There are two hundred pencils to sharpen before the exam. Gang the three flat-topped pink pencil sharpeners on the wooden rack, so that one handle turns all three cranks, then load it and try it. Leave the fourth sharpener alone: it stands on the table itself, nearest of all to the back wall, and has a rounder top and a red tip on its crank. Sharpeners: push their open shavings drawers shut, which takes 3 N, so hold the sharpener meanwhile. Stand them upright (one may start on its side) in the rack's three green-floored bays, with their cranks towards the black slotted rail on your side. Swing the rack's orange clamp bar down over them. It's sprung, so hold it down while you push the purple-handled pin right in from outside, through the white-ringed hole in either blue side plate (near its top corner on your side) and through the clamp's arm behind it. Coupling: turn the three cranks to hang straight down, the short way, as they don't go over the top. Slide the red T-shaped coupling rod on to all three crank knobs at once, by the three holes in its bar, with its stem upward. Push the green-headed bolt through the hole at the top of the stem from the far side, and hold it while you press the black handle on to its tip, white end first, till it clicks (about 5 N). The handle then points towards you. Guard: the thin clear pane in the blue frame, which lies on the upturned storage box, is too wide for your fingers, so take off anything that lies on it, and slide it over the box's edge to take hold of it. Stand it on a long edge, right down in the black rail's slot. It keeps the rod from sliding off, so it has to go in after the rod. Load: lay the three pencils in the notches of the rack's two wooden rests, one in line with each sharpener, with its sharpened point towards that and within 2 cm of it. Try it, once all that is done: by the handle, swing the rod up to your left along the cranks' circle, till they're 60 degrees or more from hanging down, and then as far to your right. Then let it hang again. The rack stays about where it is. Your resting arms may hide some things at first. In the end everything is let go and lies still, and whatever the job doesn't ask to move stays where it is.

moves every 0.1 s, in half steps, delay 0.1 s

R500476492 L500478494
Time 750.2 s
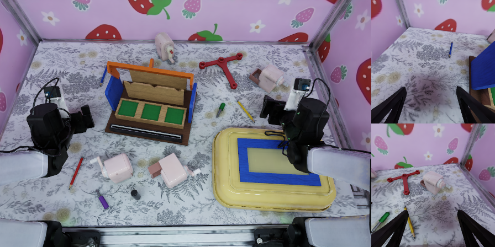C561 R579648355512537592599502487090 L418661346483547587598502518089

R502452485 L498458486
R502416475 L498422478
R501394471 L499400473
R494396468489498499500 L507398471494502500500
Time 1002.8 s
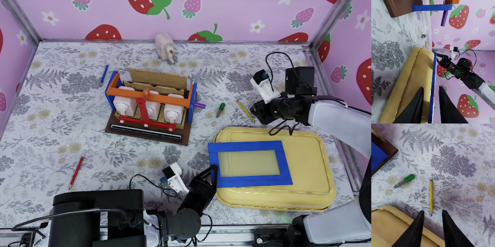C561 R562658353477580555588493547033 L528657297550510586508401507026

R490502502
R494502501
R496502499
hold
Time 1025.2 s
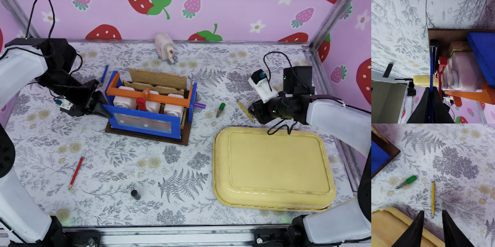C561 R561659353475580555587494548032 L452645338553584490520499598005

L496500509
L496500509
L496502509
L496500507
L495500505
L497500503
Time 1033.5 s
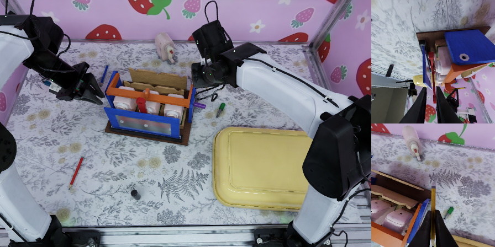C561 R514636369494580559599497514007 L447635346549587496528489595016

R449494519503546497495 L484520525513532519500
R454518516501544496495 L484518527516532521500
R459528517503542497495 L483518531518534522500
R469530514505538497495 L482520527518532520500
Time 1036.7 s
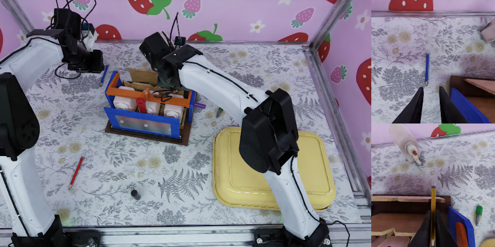C561 R499649375514579559598495483007 L432656386510586550599495489027

L481528523509506510500
L483524521508504508500
L484520518508502508500
L486520516506502509500
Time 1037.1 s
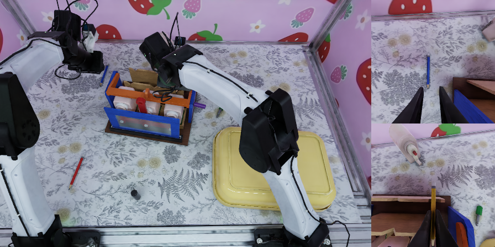C561 R499649375514579559598495483007 L431657387510585551599497486027

L486520516506500507500
L487516514506500507500
L490512511
L495504505
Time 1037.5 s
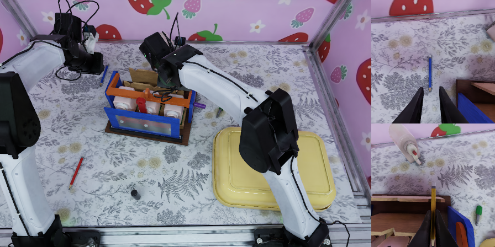C561 R499649375514579559598495483007 L430660388508585553599500485027

L500496506
L500496502
hold
hold
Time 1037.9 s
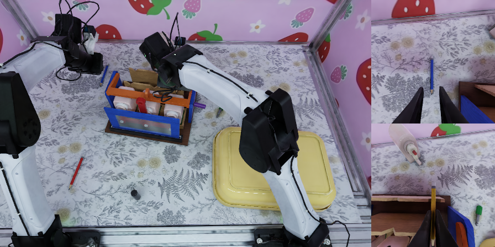C561 R499649375514580559598495484007 L429660389507584554599501485027

hold
L503514503
L502528508498500499500
L503542514
L504548516
L504536517
L504514517
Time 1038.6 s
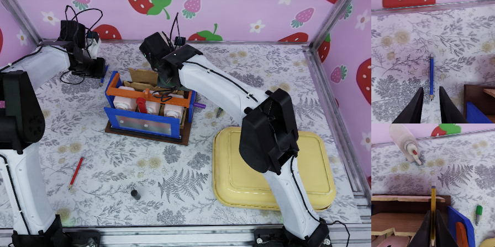C561 R499649375514580559598495484007 L429668390507586551599501485027

L505504519
L507502519506500499500
L507508519
L508512516
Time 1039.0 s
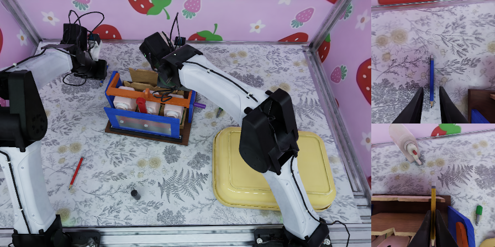C561 R499649375514580559598495484007 L429670391507585552599501485027

L508508516
L509502518
L507498521
L507494519
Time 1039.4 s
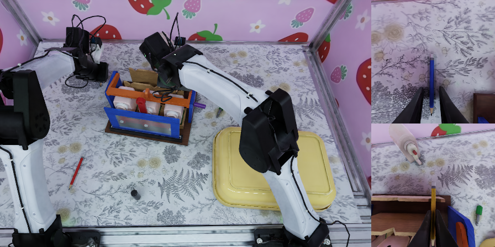C561 R499649375514580559598495484007 L429674391507586551599501485027

L506492517
L506488515
L505488513
L505488513
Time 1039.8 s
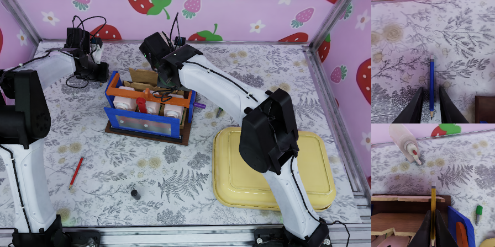C561 R499649375514580559598495484007 L429674392507585551599501485027

L505488513
L505490511
L503494505
hold
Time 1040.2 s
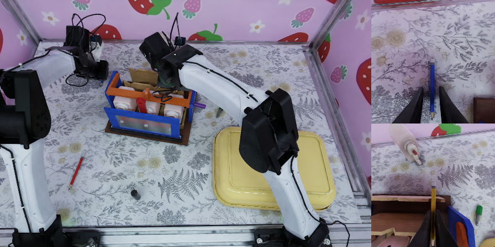C561 R499649375514580559598495484007 L429673393507584553599501485027

hold
hold
hold
L502502500500502500472
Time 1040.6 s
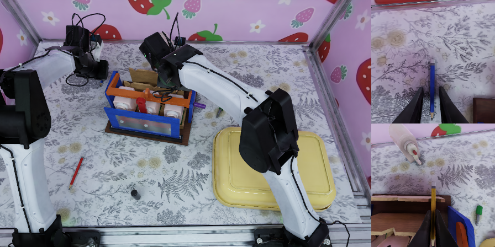C561 R499649375514580559599495484007 L429673393507584553599501486027

L502502500500502500472
L502500500500502500490
hold
hold
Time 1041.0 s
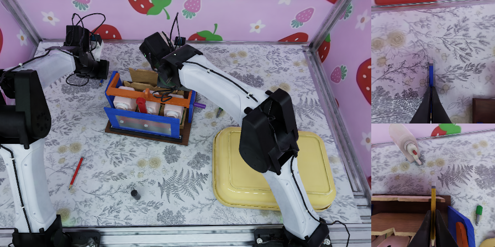C561 R499649375514580559599495484007 L430673394507584553599501485000

hold
hold
hold
L500504498
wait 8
L500502498500500500524
L501502498500500498524
L500504498498500500517
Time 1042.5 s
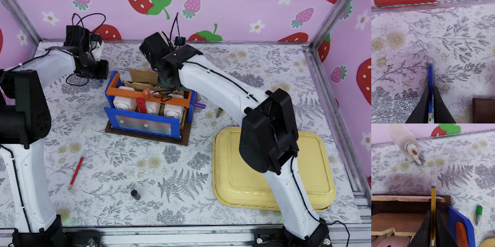C561 R499649375514580559599495484007 L430673394507584554599501485015

hold
hold
hold
L500502498
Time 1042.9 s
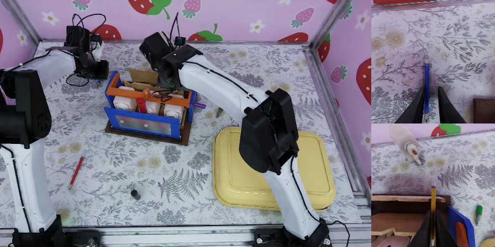C561 R499649375514580559599495484007 L430673394507584553599501485023

L500504498500498500500
L500504498
L500504500
L500504500
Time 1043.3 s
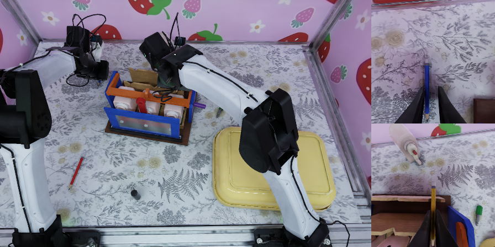C561 R499649375514580559599495484007 L430674393507585553599501485023

L500504500
L500504500
hold
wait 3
L501496504
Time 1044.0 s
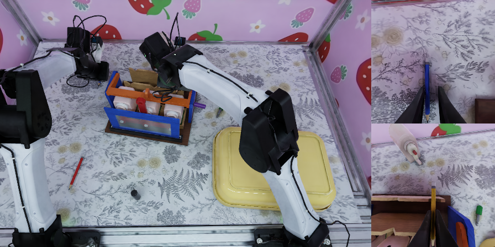C561 R499649375514580559599495484007 L430674393507585553599501485023

hold
hold
hold
hold
